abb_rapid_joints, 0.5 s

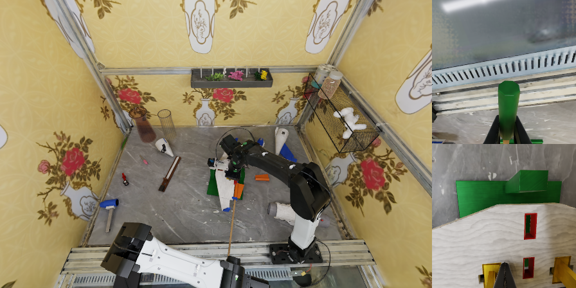R joints 37 107 85 -55 -4 -42, 315 -53 115, 15 19 -97, 97 -20 11, 0. L joints -106 104 80 -67 -8 85, -66 -17 103, 16 -3 -99, 19 98 0, 14. Camera -109 17 849, 64 -1 -77, -2 -100 0
T_ROB_R: MoveAbsJ [37.2,106.8,85.0,-55.1,-3.8,-41.7], vmax, fine, tool0;
T_ROB_R: g_MoveTo 0.0;
T_ROB_L: MoveAbsJ [-106.1,103.9,79.8,-67.3,-8.4,84.8], vmax, fine, tool0;
T_ROB_L: g_MoveTo 14.1;

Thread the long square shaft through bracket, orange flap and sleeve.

T_ROB_R: MoveAbsJ [36.9,108.3,84.4,-55.4,-3.2,-41.9], vmax, fine, tool0;
T_ROB_L: MoveAbsJ [-104.9,104.0,79.6,-66.6,-8.6,86.0], vmax, fine, tool0;
T_ROB_L: g_MoveTo 13.1;
